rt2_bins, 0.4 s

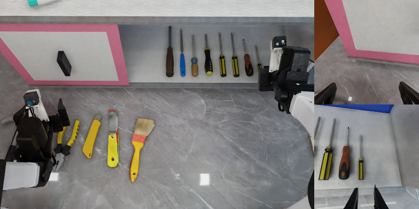R 457 -347 114, 69 -12 -72, -3 -99 14, 25. L 361 339 84, 92 22 -34, 20 -98 -7, 96. Camera -1 -9 879, 42 1 -91, 0 -100 -1

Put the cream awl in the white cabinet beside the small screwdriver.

0 91 104 118 135 132 130 173 128 128 128 128 128 128 0
